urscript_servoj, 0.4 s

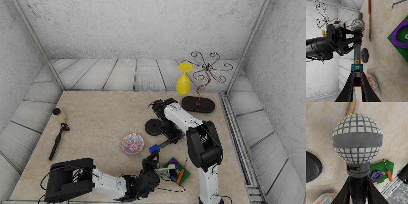R joints 28 117 94 -79 10 82, 317 -173 92, -8 -23 -97, -80 -56 20, 31. L joints -78 112 47 41 -59 62, 226 -85 117, 93 -30 -20, -22 -6 -97, 13. Camera -131 -80 895, 66 2 -75, 2 -100 -1
servoj([0.4852, 2.0345, 1.6486, -1.3737, 0.1717, 1.4320]) # right
rq_move(172) # right
servoj([-1.3691, 1.9527, 0.8218, 0.7171, -1.0230, 1.0876]) # left
rq_move(220) # left

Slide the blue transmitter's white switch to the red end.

servoj([0.4855, 2.0324, 1.6475, -1.3743, 0.1695, 1.4301]) # right
rq_move(210) # right
servoj([-1.3984, 1.8821, 0.7427, 0.7006, -1.0483, 1.0602]) # left
rq_move(237) # left
